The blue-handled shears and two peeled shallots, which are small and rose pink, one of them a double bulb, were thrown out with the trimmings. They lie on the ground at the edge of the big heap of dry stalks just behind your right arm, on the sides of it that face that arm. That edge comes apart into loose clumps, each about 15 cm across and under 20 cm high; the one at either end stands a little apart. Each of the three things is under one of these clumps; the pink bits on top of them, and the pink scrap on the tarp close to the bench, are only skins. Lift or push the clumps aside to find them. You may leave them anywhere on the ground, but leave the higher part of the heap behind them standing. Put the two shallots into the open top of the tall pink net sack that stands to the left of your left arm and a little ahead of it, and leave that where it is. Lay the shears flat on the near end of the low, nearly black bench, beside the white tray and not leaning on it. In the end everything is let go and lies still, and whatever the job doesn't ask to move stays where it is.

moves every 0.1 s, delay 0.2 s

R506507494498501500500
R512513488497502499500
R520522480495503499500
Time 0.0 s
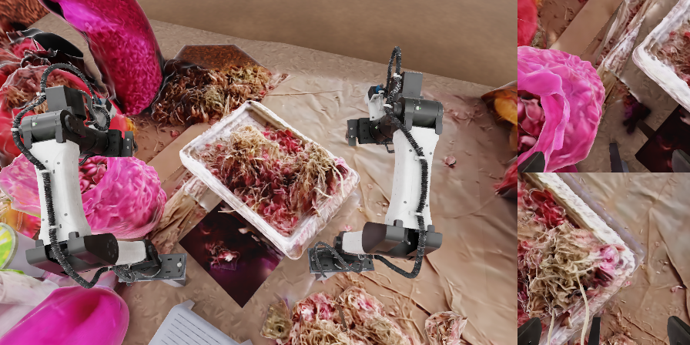C560 R572648365497587549600500505094 L398651357500589545600499501094

R523523475495503499500
R524522474496502498500
R522522476496500498500
R521524476495500499500
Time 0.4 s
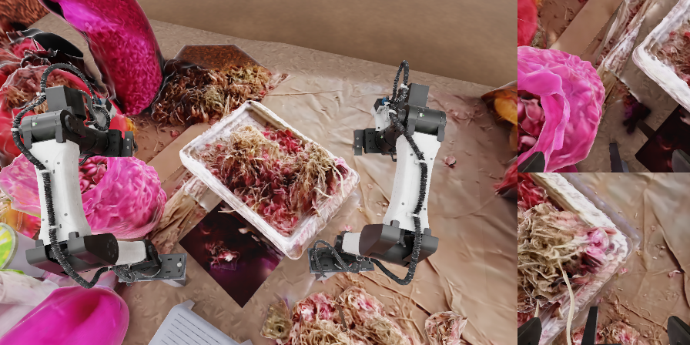C560 R580656358502591541600499498094 L398651357500589545600499501094

R521524477495500499500
R521525477495500499500
R521524477496499499500
R521524476496499499500
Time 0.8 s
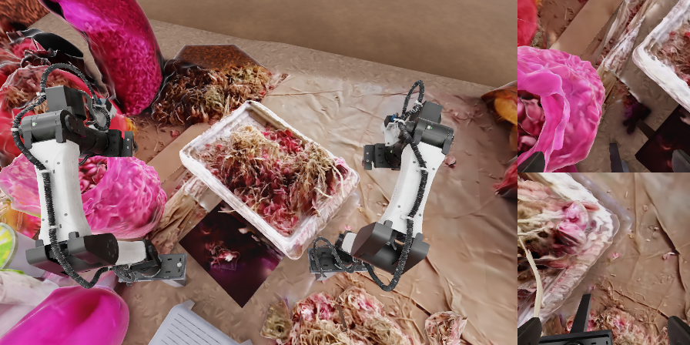C560 R588664351505594534600497494094 L398651357500589545600499501094

R521524477496499499500
R521525477496499499500
R521525477495499498500
R521525476495499498500
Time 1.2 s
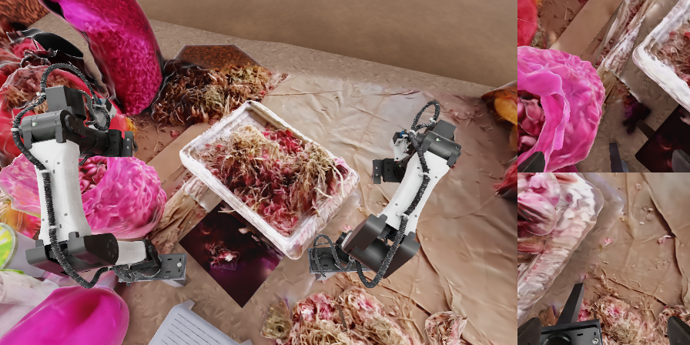C560 R596673343506596527599496490094 L398651357500589545600499501094

R521525475494500497500
R522527473493500497500
R522528471492501497500
R521529470492501497500
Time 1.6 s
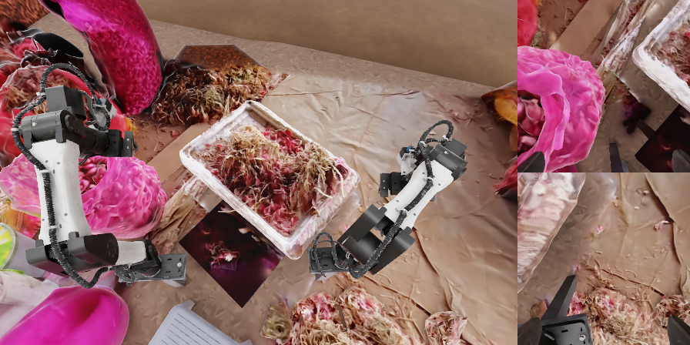C560 R604682334508598520599495487094 L398651357500589545600499501094

R520530470492501498500
R519531469491501498500
R518532469490501498500
R517532468491501498500
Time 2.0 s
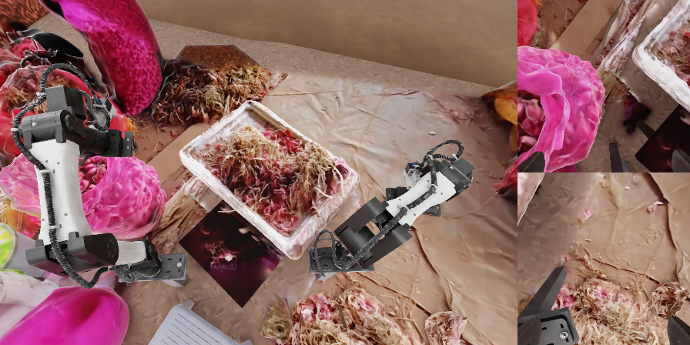C560 R610691325511599514598492483094 L398651357500589545600499501094

R516532467493501499500
R514532466495501500500
R512532466496501500500
R510533467496500501500
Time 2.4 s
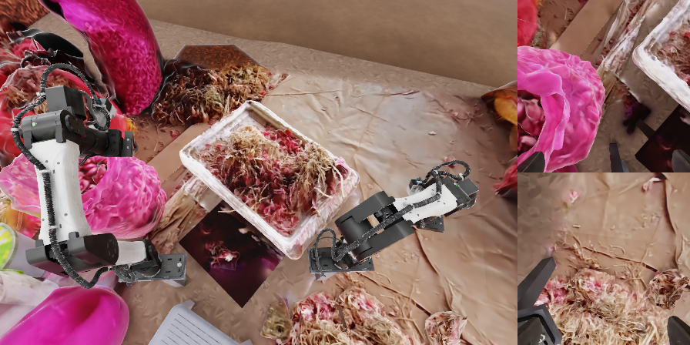C560 R616701316512599507597489479094 L398651357500589545600499501094

R508533468496500501500
R507533468497500501500
R505532467497500501500
R504532466497500500500
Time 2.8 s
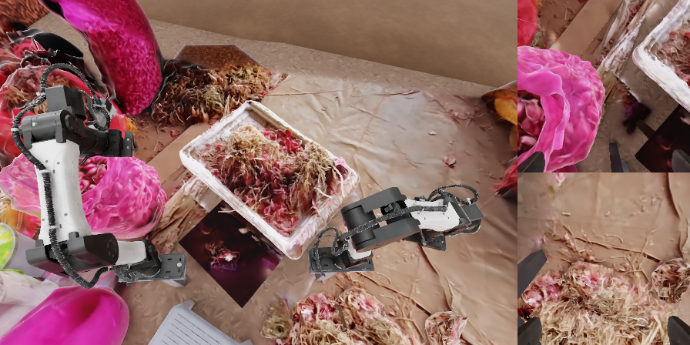C560 R619710307512599504596490475094 L398651357500589545600499501094

R502533466497500501500
R500533466497500501500
R499533466498500501500
R498532467498500501500
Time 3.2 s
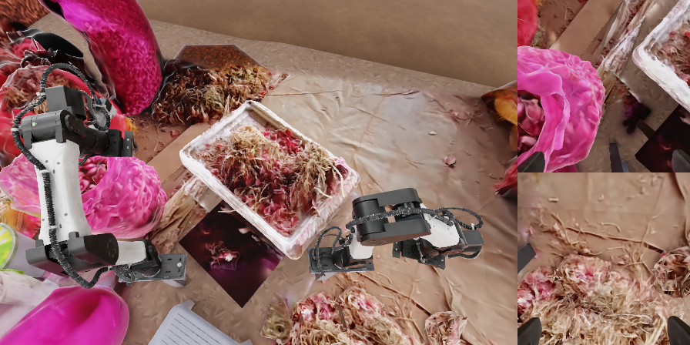C560 R621720296512599502595489472094 L398651357500589545600499501094

R498532467497500501500
R497533468497500501500
R495533467497500501500
R493533467497500501500
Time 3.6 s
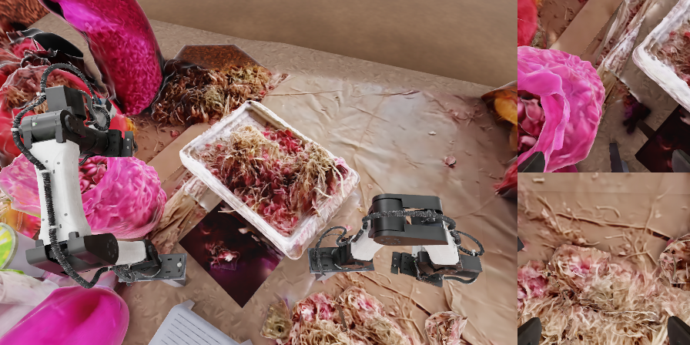C560 R621730285511599499594489468094 L398651357500589545600499501094

R493533468497500501500
R492534469496500500500
R490534469495500499500
R489534470492500497500
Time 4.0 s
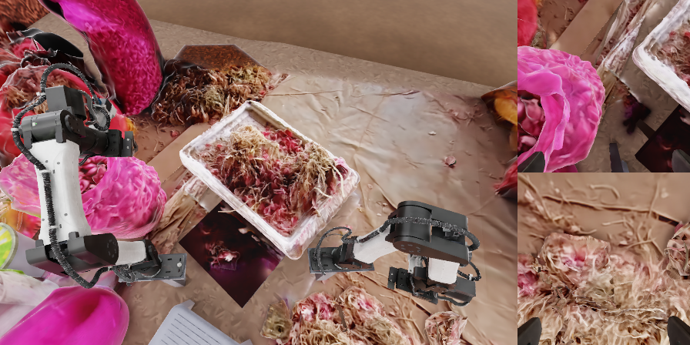C560 R620742273511599497593489464094 L398651357500589545600499501094

R489534469489499494500
R489534469487498492500
R490533467485498491500
R493529467484498490494
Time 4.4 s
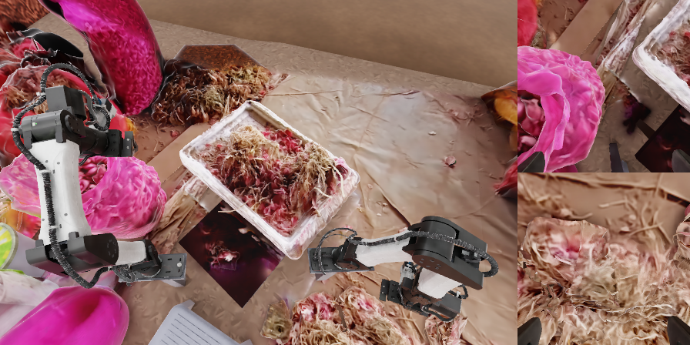C560 R616752266514599491592484463094 L398651357500589545600499501094

R496524469485498490494
R500517471486498490500
R501513474487498491500
R500510479489499493500
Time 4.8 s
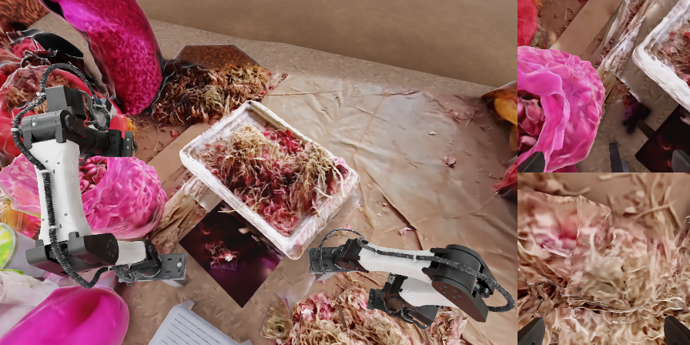C560 R610764258521596480590473465089 L398651357500589545600499501094

R499508484491499494500
R496507490494499496500
R494506493495499497500
R493507495496500498500
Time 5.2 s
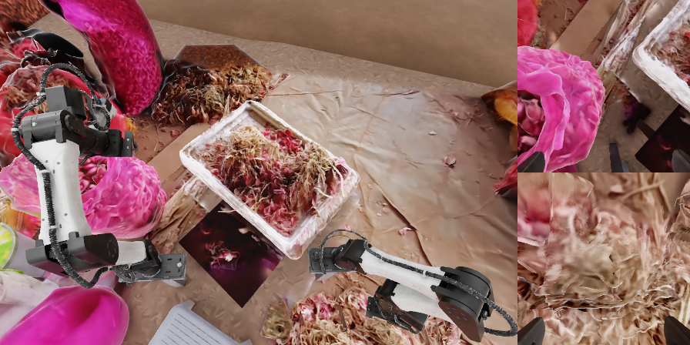C560 R611767252528592471588464469089 L398651357500589545600499501094

R493507497497500499500
R493507499
R493506499
R493505500499500500500
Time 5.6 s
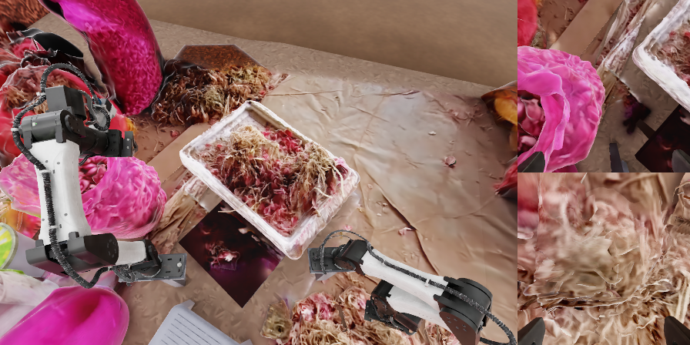C560 R611769249530589467587460470089 L398651357500589545600499501094

R494505502
R494504503
R494503504
R494503504
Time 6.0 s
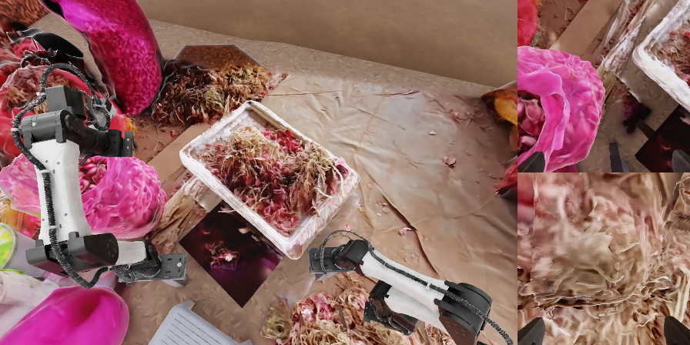C560 R611769248531588465586458471089 L398651357500589545600499501094

R493504505
R493504506503500501500
R494503505
R497502504
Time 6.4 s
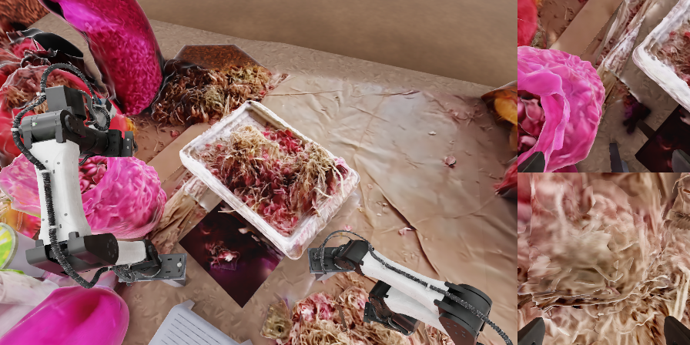C560 R610770248531588465586458471089 L398651357500589545600499501094

R500501503
R501501503
R501500502
hold
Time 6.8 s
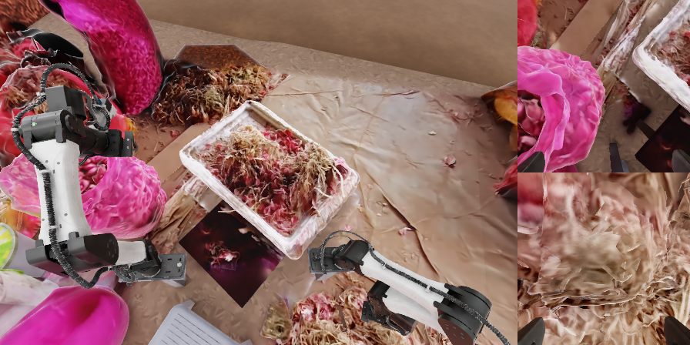C560 R609770249531589466586459471089 L398651357500589545600499501094

hold
hold
hold
R491498494501508504500
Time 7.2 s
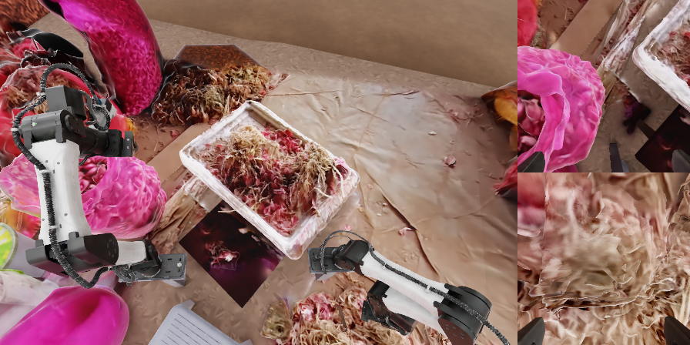C560 R609770249531589466586459471089 L398651357500589545600499501094

R482495488502515507500
R472503481502518508500
R467512474500519508500
R472525480500514507500
R480534490500508506500
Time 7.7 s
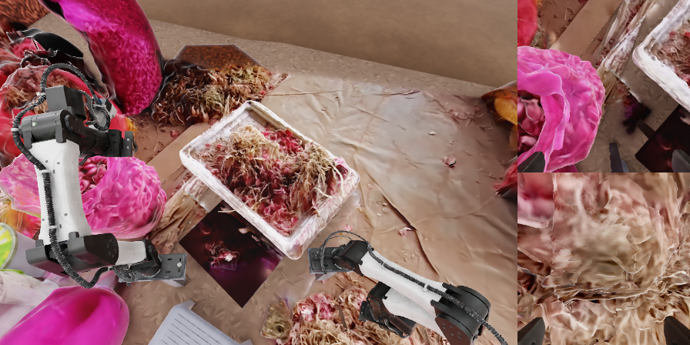C560 R605770247525591466584462462089 L398651357500589545600499501094

R491530495499503504500
R497521492497502502500
R501509486495502500500
R502504485494502500500
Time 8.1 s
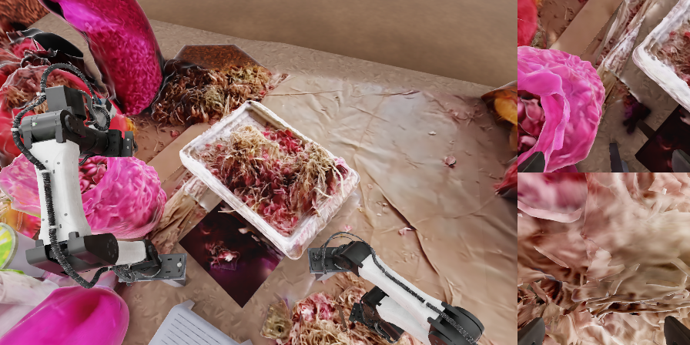C560 R598782246517593469583469454089 L398651357500589545600499501094

R500501488495502501500
R499501490496502501500
R498501490497502502495
R498501491497502502495
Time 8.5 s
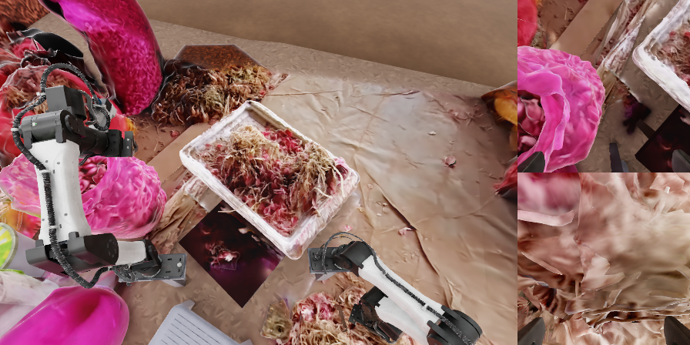C560 R599782245519592467582467454089 L398651357500589545600499501094

R498501491497502502492
R497501494498502502492
R497501497499502502492
R497501499500501501492
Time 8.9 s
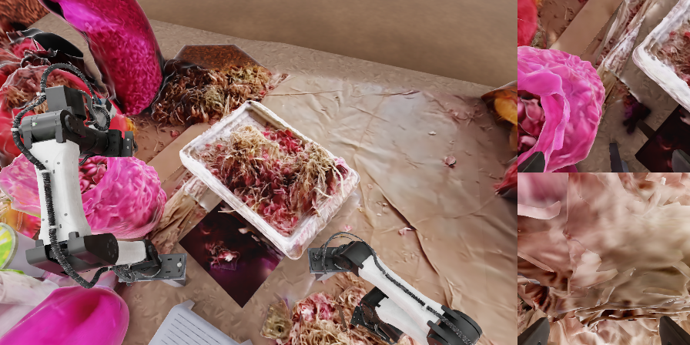C560 R600782243518592465582466454080 L398651357500589545600499501094

R498501500500500501492
R499501501501500500492
R500501501501500500492
R500500501501500500492
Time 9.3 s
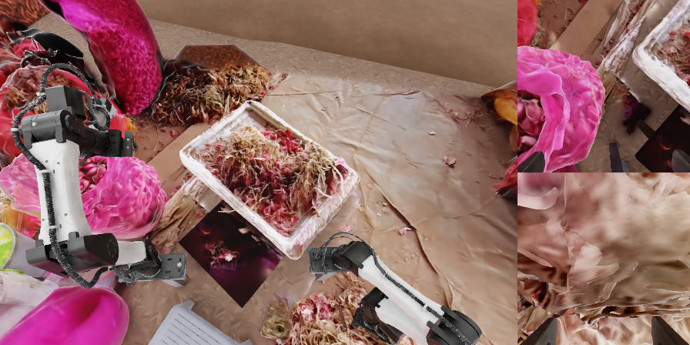C560 R599782242516592463582467454067 L398651357500589545600499501094

R500500501501500500492
R500500502501500500492
R500500501501500500492
R500500501500500500492
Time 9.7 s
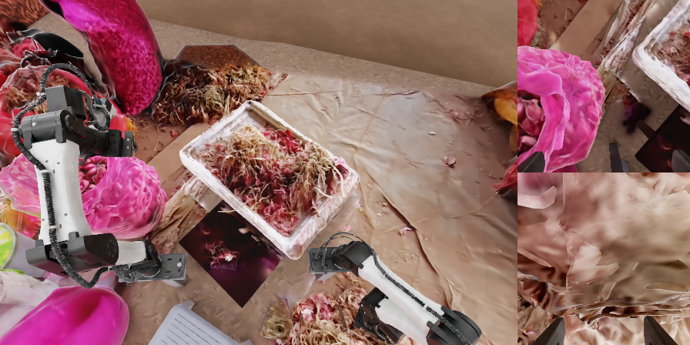C560 R599782242516591463582467454056 L398651357500589545600499501094

R501500501500500500492
R501500500500500500492
R500500501500500500492
R500500501500500500492
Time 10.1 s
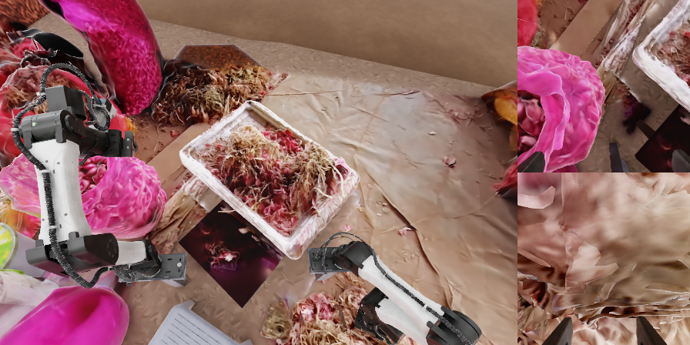C560 R599782242517591463582466454047 L398651357500589545600499501094

R501500501500500500492
R500500501500500500492
R500500501500500500495
R500500500500500500506
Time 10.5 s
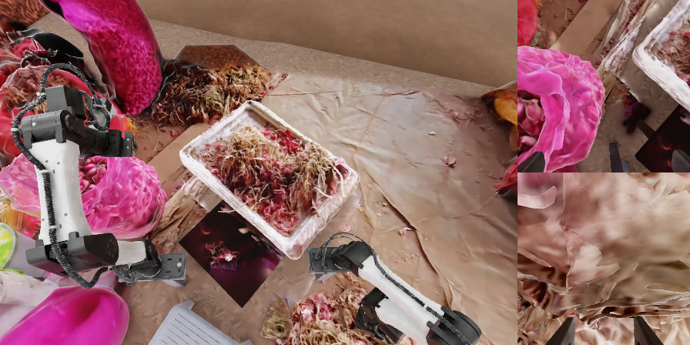C560 R599782242516592463582467454043 L398651357500589545600499501094

R502490504
R504479507
R506462510
R510449510
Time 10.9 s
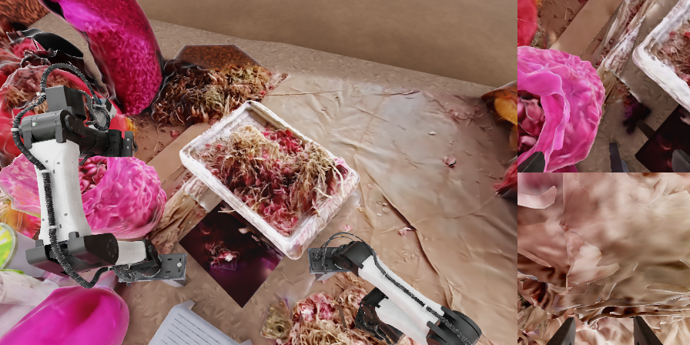C560 R599782243516592464582467453043 L398651357500589545600499501094

R511460502497501498500
R506478498498502498500
R499495500
R497498501
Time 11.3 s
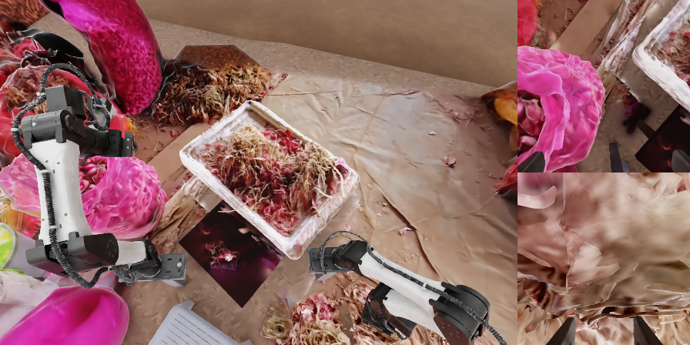C560 R602769246518592464583466455043 L398651357500589545600499501094

R499497498
R501496497
R501496497
R501496496
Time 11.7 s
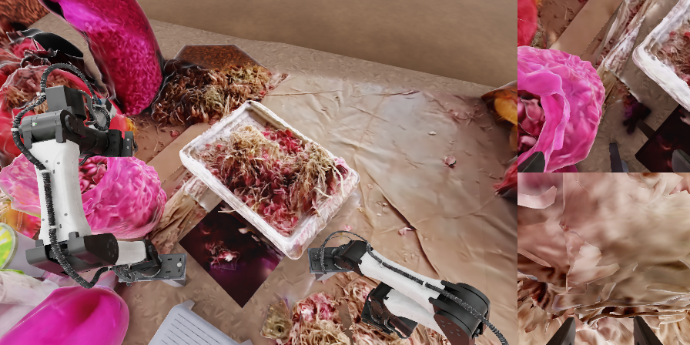C560 R601770247516592466583468454043 L398651357500589545600499501094

R502496496
R503496495
R503497495
R502498497
